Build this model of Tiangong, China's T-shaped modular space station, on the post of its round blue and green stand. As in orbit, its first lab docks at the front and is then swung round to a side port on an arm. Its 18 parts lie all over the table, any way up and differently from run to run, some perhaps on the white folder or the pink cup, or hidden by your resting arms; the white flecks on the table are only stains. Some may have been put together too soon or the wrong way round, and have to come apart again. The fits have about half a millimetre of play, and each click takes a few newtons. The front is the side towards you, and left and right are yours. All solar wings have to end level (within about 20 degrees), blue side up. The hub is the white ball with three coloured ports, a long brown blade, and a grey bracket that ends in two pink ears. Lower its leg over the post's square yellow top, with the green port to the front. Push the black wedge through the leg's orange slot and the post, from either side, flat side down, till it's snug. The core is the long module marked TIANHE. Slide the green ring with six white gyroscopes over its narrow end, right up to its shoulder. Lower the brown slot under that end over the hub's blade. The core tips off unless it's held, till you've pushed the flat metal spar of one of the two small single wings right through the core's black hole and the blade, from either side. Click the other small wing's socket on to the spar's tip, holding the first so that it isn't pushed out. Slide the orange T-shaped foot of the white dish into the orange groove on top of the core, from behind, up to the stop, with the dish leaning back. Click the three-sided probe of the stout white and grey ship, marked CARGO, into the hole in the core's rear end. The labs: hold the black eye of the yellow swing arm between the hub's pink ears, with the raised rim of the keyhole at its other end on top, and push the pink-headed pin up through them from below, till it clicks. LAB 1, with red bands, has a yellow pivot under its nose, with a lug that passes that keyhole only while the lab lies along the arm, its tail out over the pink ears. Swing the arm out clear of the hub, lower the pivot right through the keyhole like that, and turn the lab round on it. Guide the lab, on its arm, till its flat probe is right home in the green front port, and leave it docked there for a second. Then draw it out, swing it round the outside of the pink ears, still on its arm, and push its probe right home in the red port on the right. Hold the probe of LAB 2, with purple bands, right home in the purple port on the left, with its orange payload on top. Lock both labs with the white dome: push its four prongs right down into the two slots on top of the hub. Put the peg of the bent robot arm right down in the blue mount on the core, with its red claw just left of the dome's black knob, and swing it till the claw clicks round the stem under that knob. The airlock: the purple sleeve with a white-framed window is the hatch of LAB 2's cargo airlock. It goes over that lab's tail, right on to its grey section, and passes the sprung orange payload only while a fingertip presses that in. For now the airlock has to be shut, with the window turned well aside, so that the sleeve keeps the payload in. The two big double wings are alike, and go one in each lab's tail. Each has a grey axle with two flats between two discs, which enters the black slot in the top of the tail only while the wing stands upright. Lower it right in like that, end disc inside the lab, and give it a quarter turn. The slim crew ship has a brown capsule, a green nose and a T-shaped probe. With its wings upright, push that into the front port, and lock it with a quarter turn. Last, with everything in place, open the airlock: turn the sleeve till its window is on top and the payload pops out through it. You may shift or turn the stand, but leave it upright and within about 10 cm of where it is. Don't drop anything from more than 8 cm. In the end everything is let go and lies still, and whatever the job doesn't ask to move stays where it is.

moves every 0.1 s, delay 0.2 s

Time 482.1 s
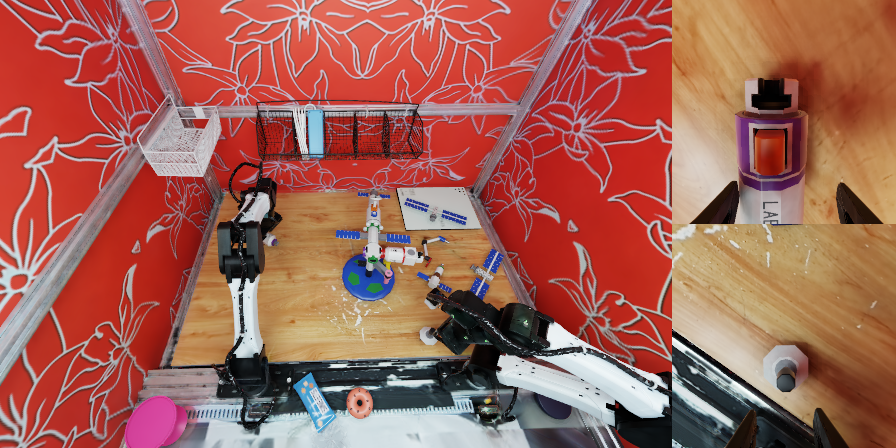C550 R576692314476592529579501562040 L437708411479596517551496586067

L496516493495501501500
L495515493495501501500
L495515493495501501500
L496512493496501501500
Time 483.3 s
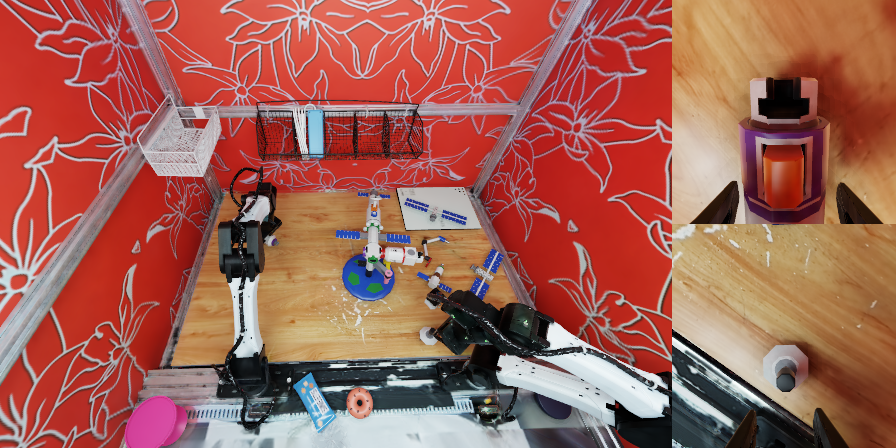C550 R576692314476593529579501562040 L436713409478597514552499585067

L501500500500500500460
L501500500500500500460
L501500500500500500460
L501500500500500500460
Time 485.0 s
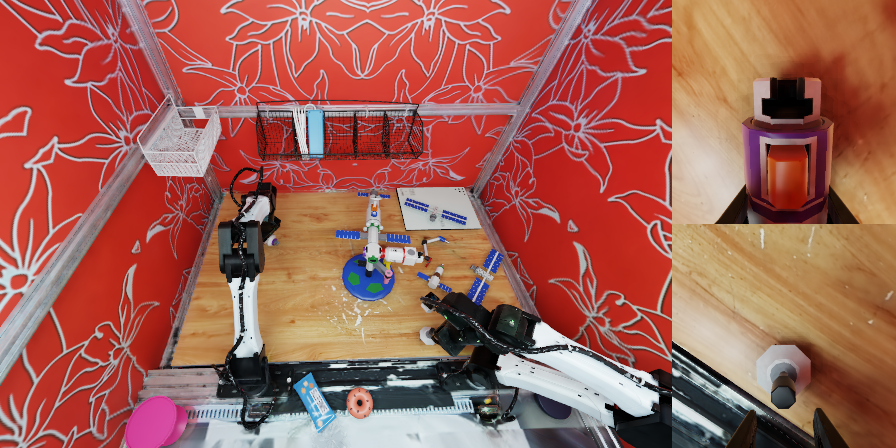C550 R577699314479594526579500562040 L436713409478597514552499585046

R494505507
R494504507
R494505508
R495507508
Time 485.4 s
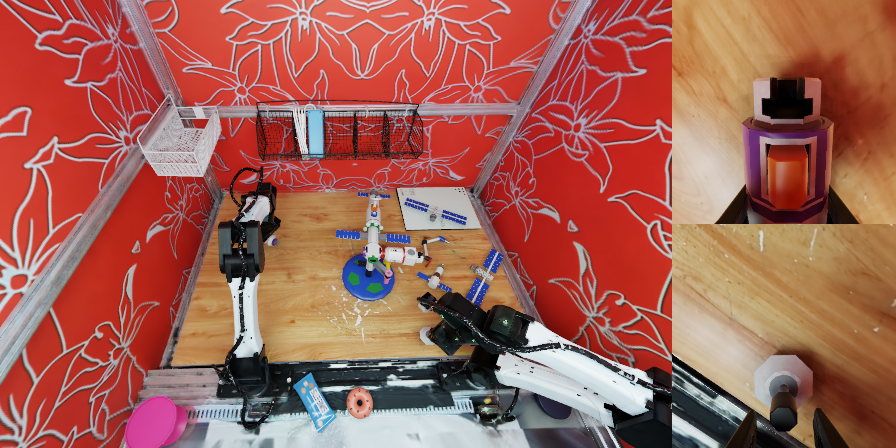C550 R576702316479594527578500562040 L436713409478597514552499585046

R495508507
R495504506
R495501506
R496499505
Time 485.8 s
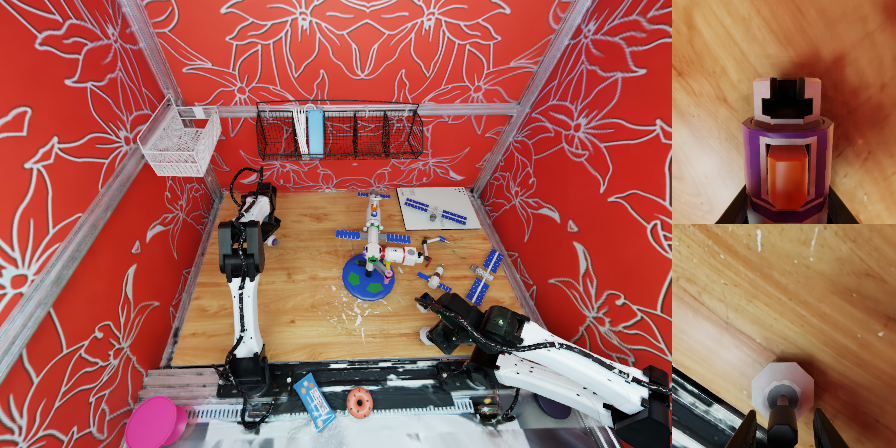C550 R575704316479594527578500562040 L436713409478597514552499585046

R497499504
R497500504
R497500504
R498500504
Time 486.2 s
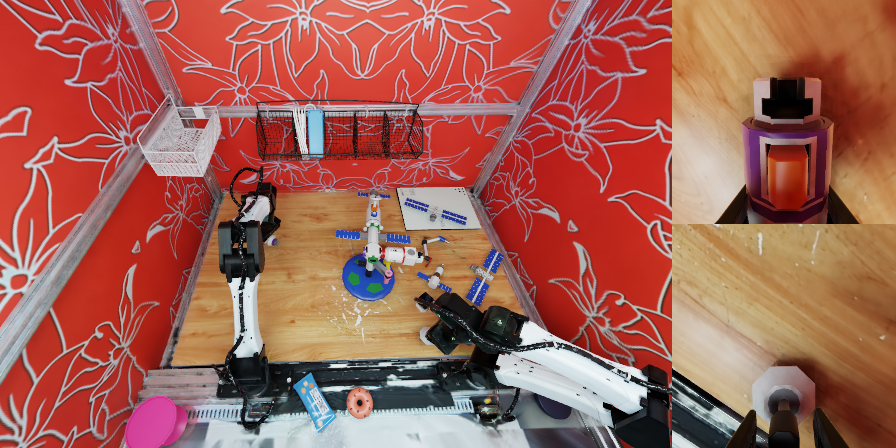C550 R575704317478594527578500562040 L436713409478597514552499585046

R499500502
hold
hold
hold
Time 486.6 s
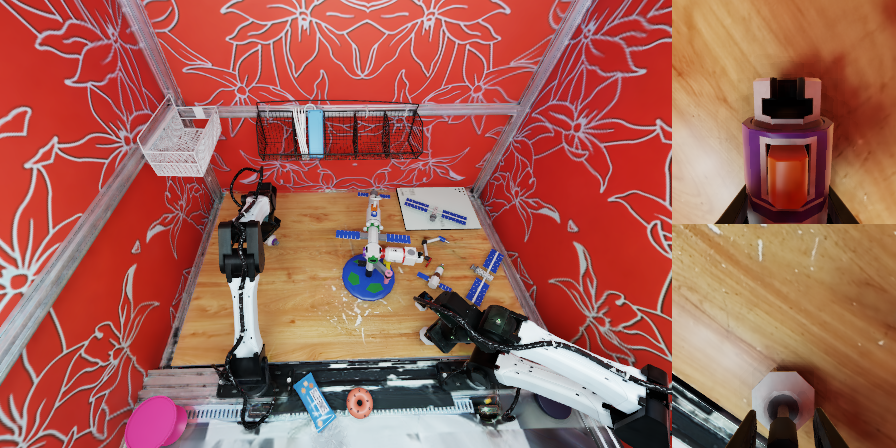C550 R574704318477593528578500562040 L436713409478597514552499585046

R500500500500500500461
R500500500500500500461
R500500500500500500484
R500500500500500500486
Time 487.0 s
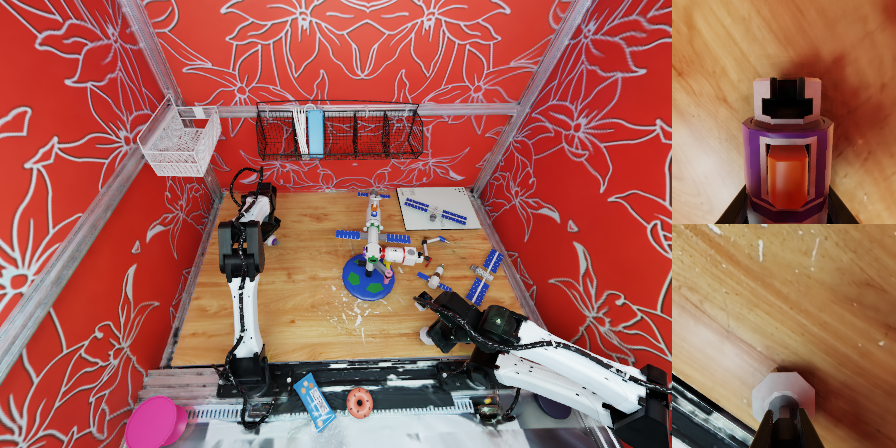C550 R574704318477593528578500563016 L436713409478597514552499585046

R500500500500500500486
R500499500500500500486
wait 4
L506496496500499499490
L511491493500497499490
L519487486500494499490
L528483479500491499490
L539483472500489498490
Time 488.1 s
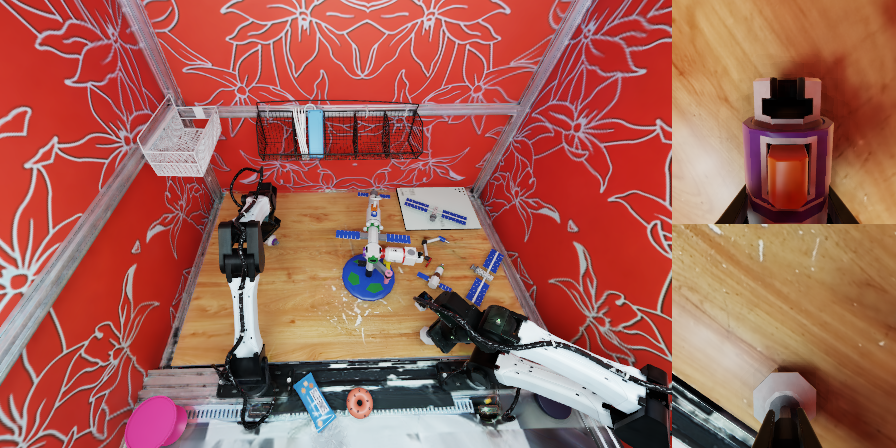C550 R574704318477593528578500563015 L436712409477596514551500586046

L544483470501487497490
L534483475502488498490
L531483475502486498490
L531484474503485497490
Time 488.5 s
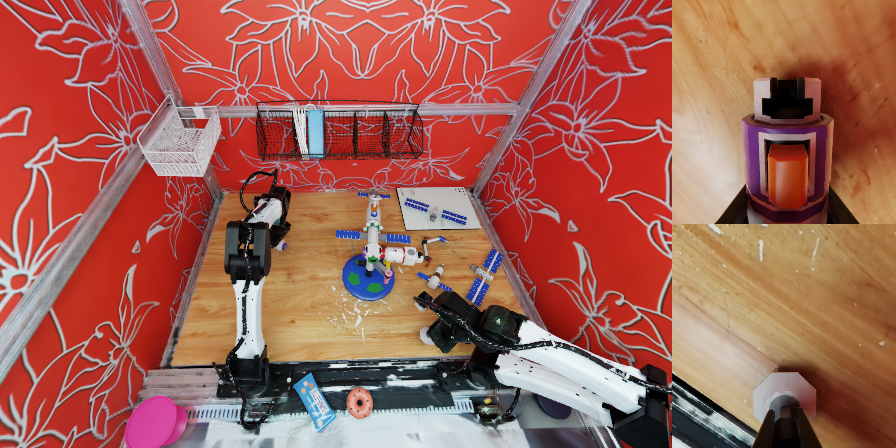C550 R574704318477593528578500563015 L447712402476596510544502590046

L529484475503485498490
L533484472502485498490
L535484472502485498490
L530485473502485498490
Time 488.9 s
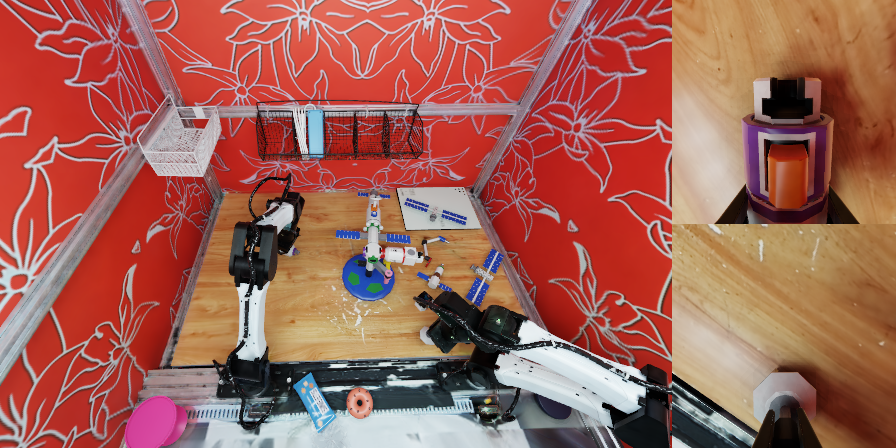C550 R574704318477593528578500563015 L456712395474596507533502594046

L528486474501486498490
L524486477502487498490
L520487478501488497490
L517487480501490497490
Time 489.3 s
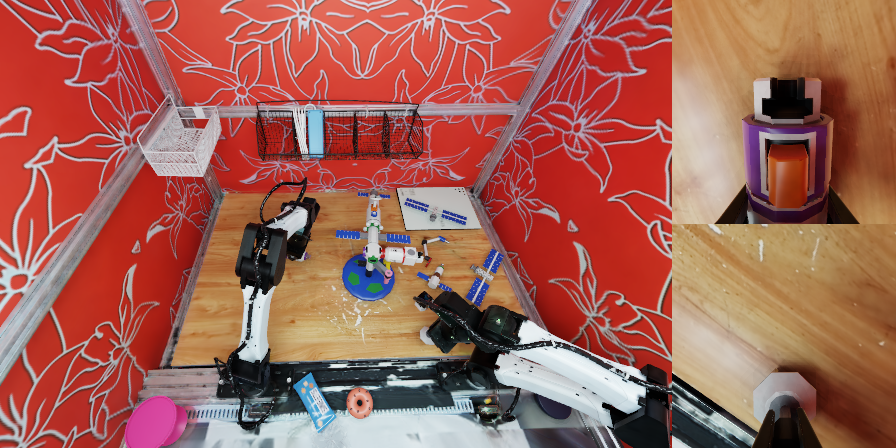C550 R574704318477593528578500563015 L466712389473596505523501597046

L514489483500492497490
L513491485500493497490
L512493486500495497490
L511493487500496497490
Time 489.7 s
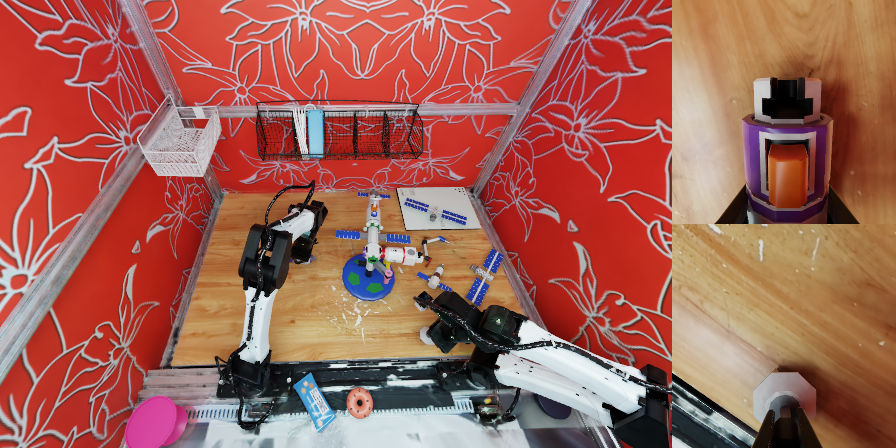C550 R574704318477593528578500563016 L471712386472596504514500599046

L511496487499497497490
L511498488499497497490
L511500488499497497490
L511501488498498497490
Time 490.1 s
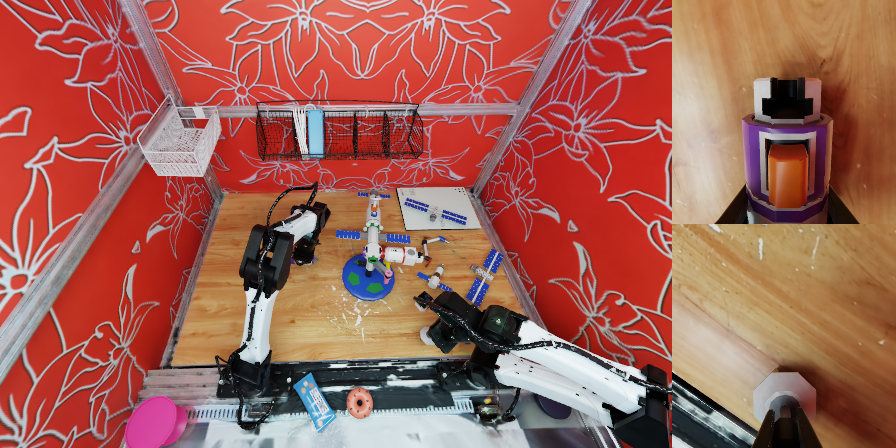C550 R574704318478593528578500563016 L472712385472596504510499599046

L511501488498499497490
L510501489497500496490
L510501489497500496490
L510501489497500496490
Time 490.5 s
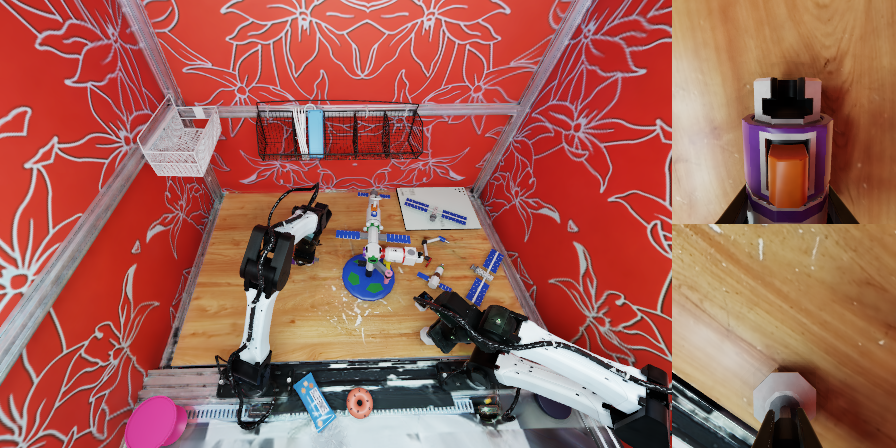C550 R574704318478593528578500563016 L472712384471596505508497600046

L510501489497500496490
L509501490497501496490
L508501490497501496490
L506501492497500497490
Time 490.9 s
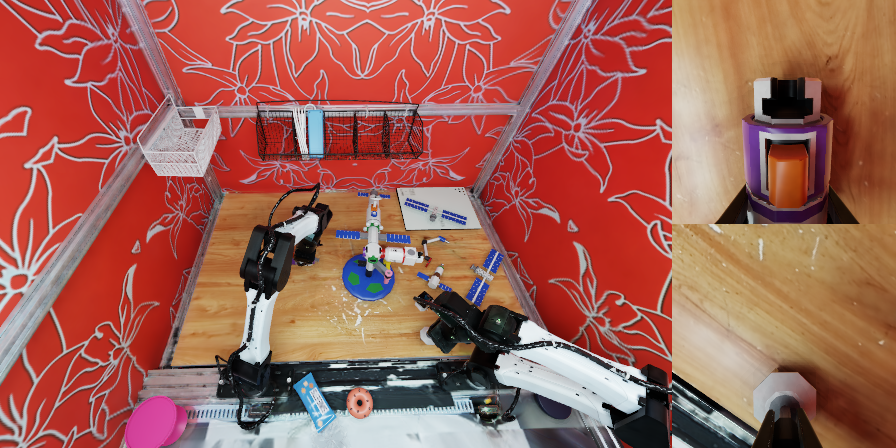C550 R574704318478593528578500563016 L473712384471596505508497600046

L504500494497500498490
L501500496
L500500497
L500500497
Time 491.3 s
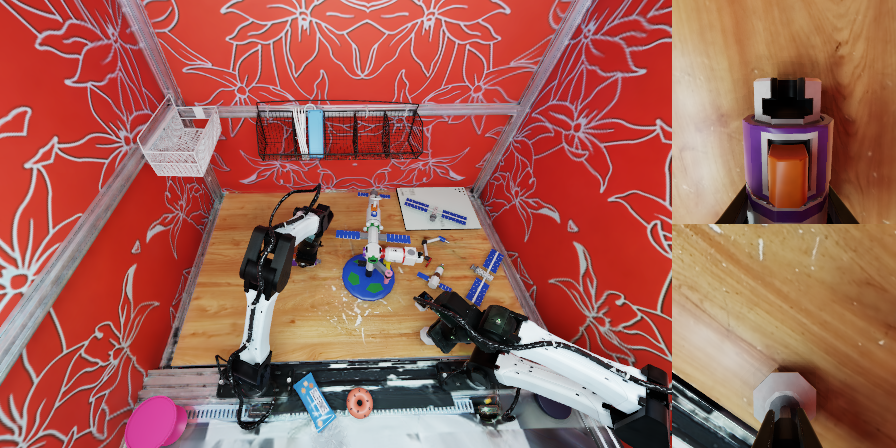C550 R574704318478593528578500563016 L475712382473596504508498600046

L500499497498500500514
L500500497499500500514
L500500497498500500513
L496498500
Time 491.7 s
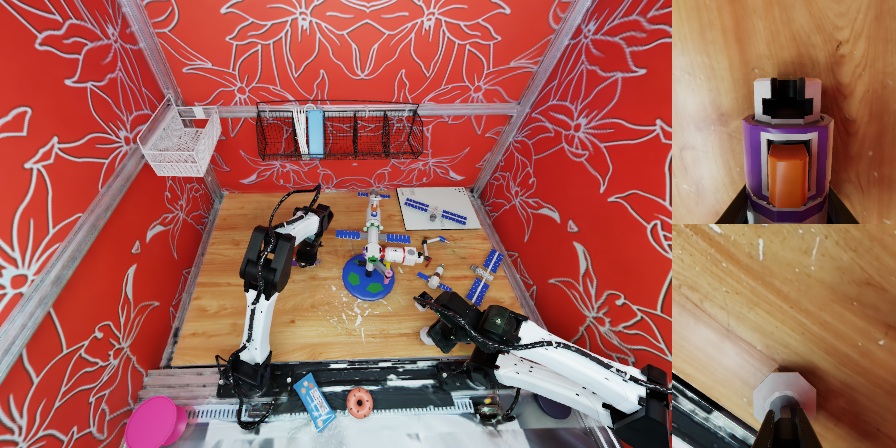C550 R574704318478593528578500563016 L475713382475597504509499600052

L494497504
L495497505
L496497505
L497497505
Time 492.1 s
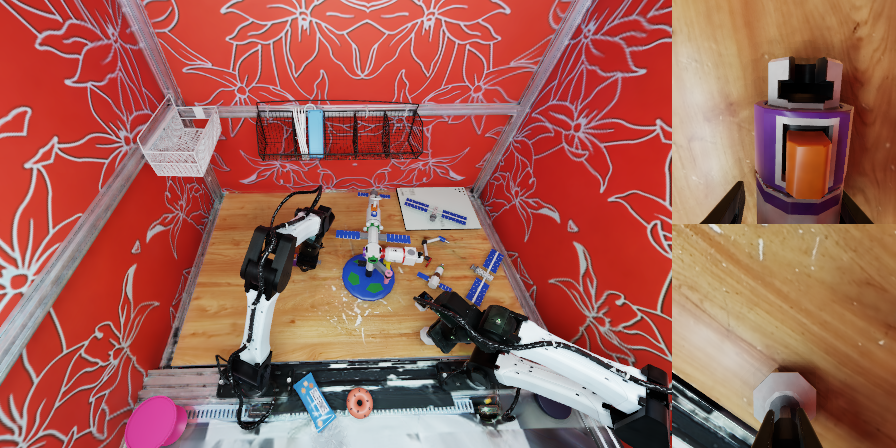C550 R574704318478593528578500563016 L476713380476597501509501600058

L499490504
L501483504
L503475502501500500500
L503469500500500499500
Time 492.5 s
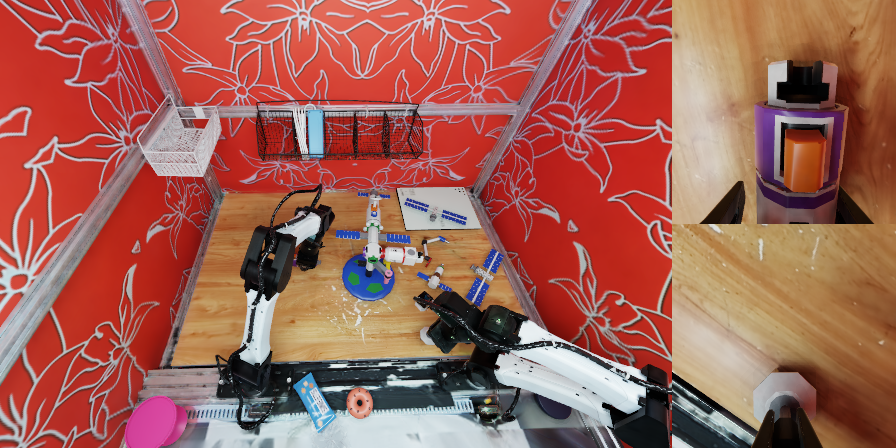C550 R574704318478593528578500563016 L476712381475597501509501600058

L496468498497499495500
L489468497494499491500
L483472496491499484500
L477474496490500479500
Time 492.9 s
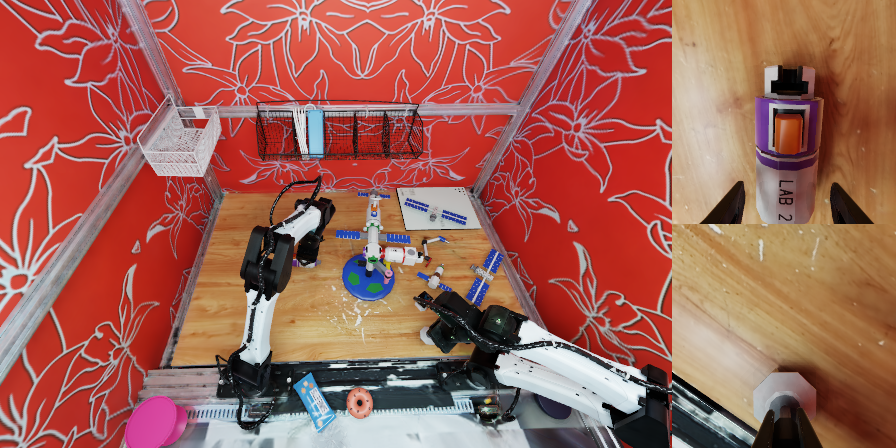C550 R574704318477593528578500563016 L477705382476597500509502600058

L477478496491501475500
L482479496493503472500
L487480498497504470500
L489481500500504469500
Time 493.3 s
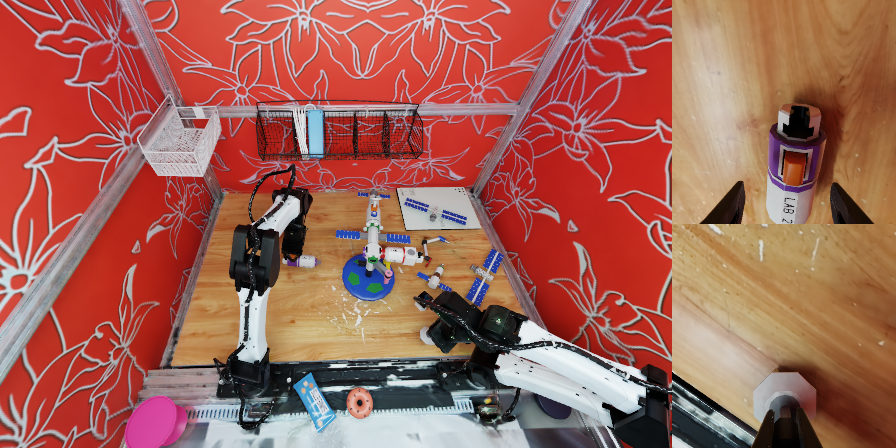C550 R574704318477593528578500563016 L467700382493599489504512599058

L490483503504504469496
L490484505506503469500
L497486504507504476500
L499490504508503479500
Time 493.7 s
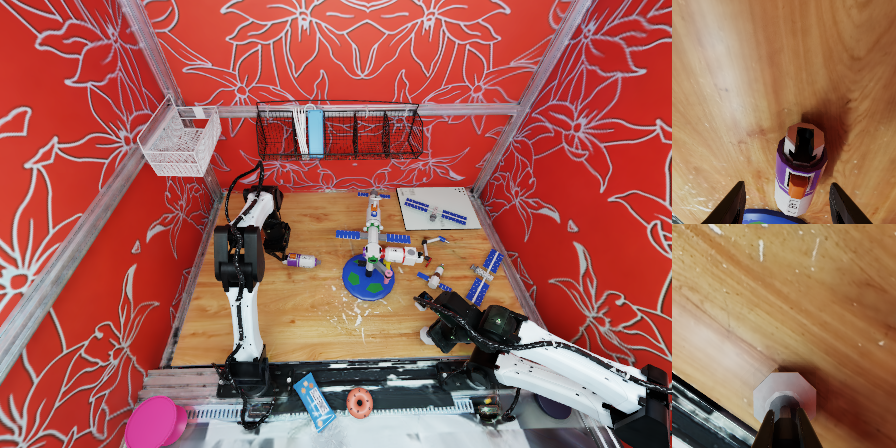C550 R574704318477593528578500563016 L458699382518597485505514599056

L501494503508503481500
L499496503509502481500
L499495505509501485500
L500496506509501488500
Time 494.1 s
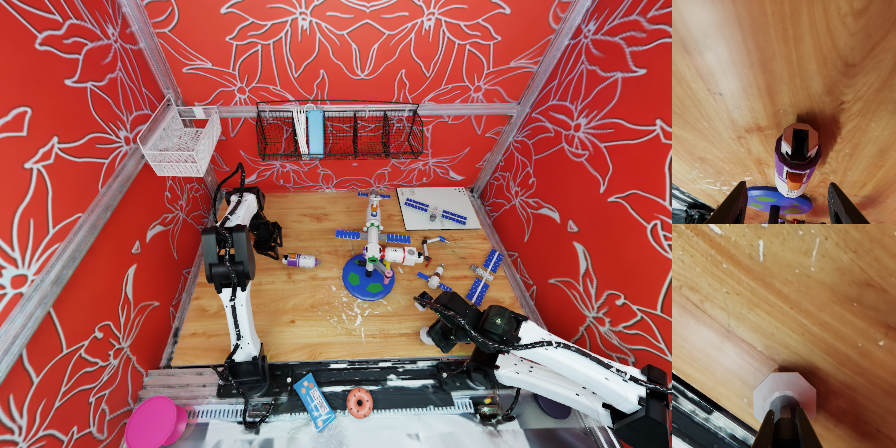C550 R574704318477593528578500563016 L455698382535593488507510599055

L505498506509502490500
L506500506508502490500
L504501506508501490500
L502501507508500491500
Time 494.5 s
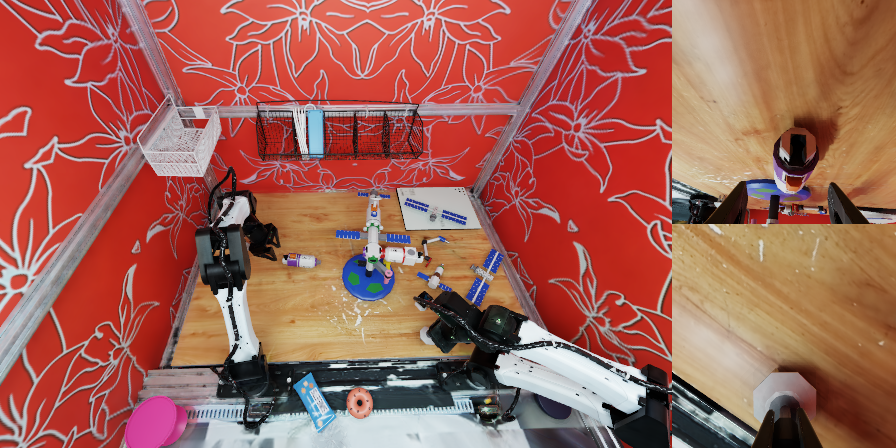C550 R574704318477593528578500563016 L453700382543590491508506600055

L503502505507500492500
L504500505507500493500
L505497505506500494500
L504496505506500495500
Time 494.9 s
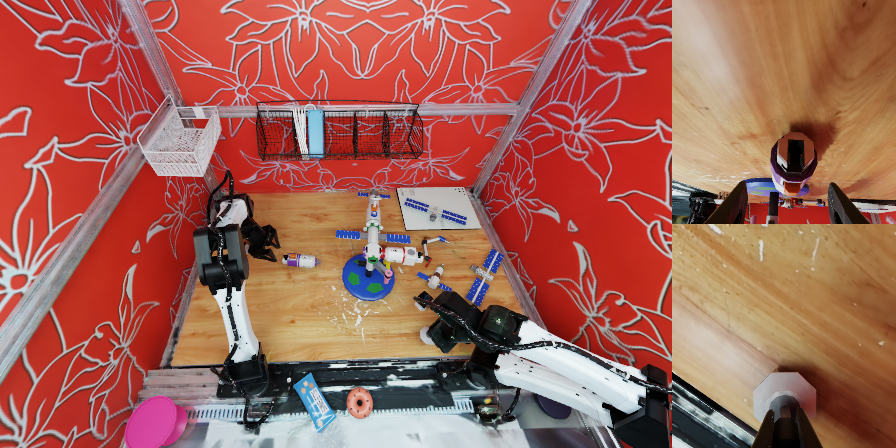C550 R574704318477593528578500563016 L453702382547588494507503600055

L503495504505500495500
L503495504505500496500
L503494503504500497500
L502494502504500498500
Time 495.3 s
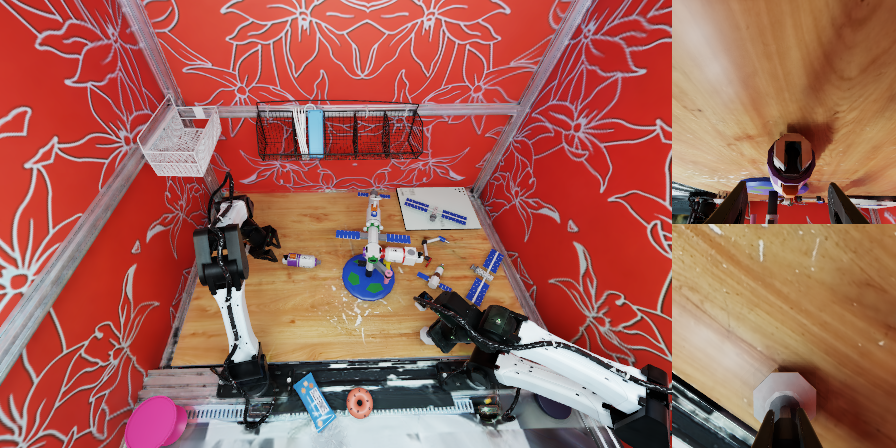C550 R574704318477593528578500563016 L453702383549587495507501600055

L502494502503500499500
L501495501
L500498501
hold
